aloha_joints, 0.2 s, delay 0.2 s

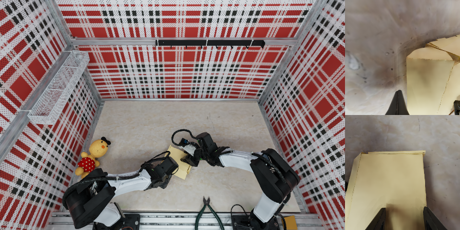R joints 36 103 51 2 -23 -20, 302 -2 57, 24 67 -70, 91 -40 -7, 50. L joints -51 85 36 -16 -10 -109, 213 87 27, 40 -21 -89, 78 -44 45, 0. Camera -96 57 911, 62 1 -78, 1 -100 0
[-0.897, 1.479, 0.625, -0.273, -0.181, -1.910, 0.00, 0.628, 1.796, 0.889, 0.028, -0.410, -0.352, 0.52]

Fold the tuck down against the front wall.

[-0.855, 1.595, 0.763, -0.386, -0.123, -1.873, 0.00, 0.628, 1.799, 0.897, 0.008, -0.408, -0.353, 0.53]
